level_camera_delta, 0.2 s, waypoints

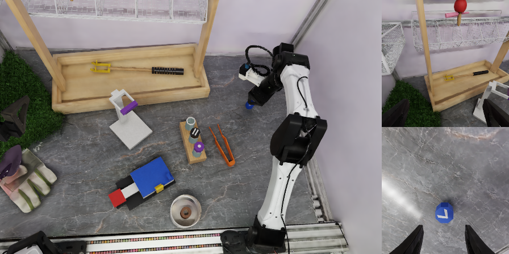R 333 787 515, -16 98 14, 65 0 76, 54. L -359 519 299, 19 17 97, 98 1 -19, 90. Camera 865, 10 90 43, 99 -11 0

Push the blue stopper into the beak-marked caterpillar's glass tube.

R500513506504500499501 L500500500500500500501
